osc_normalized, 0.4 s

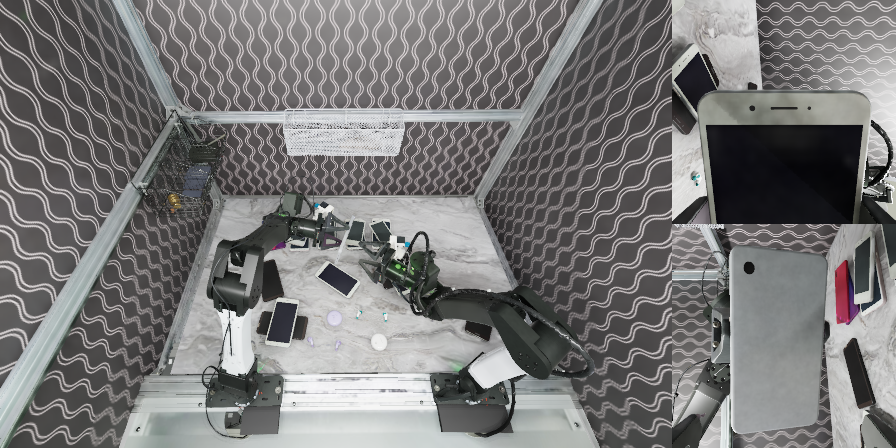R 326 -22 199, 59 81 -8, -5 -6 -100, 89. L 395 35 197, -10 -98 -18, 0 -18 98, 78. Camera -116 61 900, 62 -1 -78, -1 -100 0

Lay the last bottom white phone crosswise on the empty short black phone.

[-0.010, 0.031, -0.190, -0.586, -0.099, 0.142, -1.00, -0.039, 0.509, -0.174, 0.478, -0.631, 0.145, 0.16]
